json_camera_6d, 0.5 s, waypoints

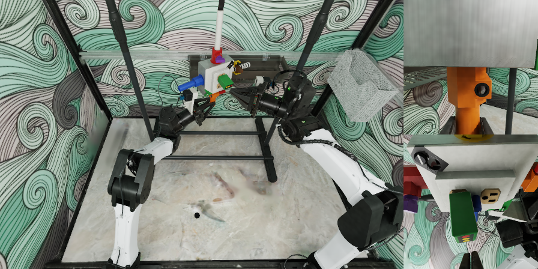R 103 -135 635, -88 -38 29, -2 64 77, 0. L 34 -127 787, 84 -53 11, 49 67 -55, 21. Camera 844, 1 -63 -78
{"right": {"position": [0.103, -0.135, 0.635], "rotation": [0.471, -0.672, 0.571, -0.022, 0.638, 0.770], "gripper": 0.000}, "left": {"position": [0.034, -0.127, 0.787], "rotation": [-0.218, -0.514, -0.829, 0.494, 0.675, -0.548], "gripper": 0.021}}

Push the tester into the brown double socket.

{"right": {"position": [0.098, -0.145, 0.638], "rotation": [0.483, -0.674, 0.559, -0.032, 0.624, 0.780], "gripper": 0.000}, "left": {"position": [0.034, -0.127, 0.787], "rotation": [-0.218, -0.515, -0.829, 0.492, 0.675, -0.549], "gripper": 0.000}}
